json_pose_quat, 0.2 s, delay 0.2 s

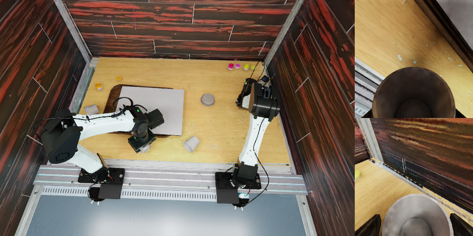R 520 -506 38, 60 -74 -29, -77 -63 0, 88. L 132 128 60, -4 4 -100, 68 -73 -6, 58. Camera -190 -31 886, 50 1 -86, 3 -100 1
{"right": {"position": [0.520, -0.506, 0.038], "rotation": [0.257, 0.727, -0.343, 0.537], "gripper": 0.088}, "left": {"position": [0.132, 0.128, 0.060], "rotation": [0.027, -0.931, -0.365, 0.013], "gripper": 0.058}}

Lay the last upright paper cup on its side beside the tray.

{"right": {"position": [0.519, -0.507, 0.031], "rotation": [0.259, 0.732, -0.341, 0.531]}, "left": {"position": [0.133, 0.104, 0.052], "rotation": [0.004, -0.909, -0.417, 0.000], "gripper": 0.055}}
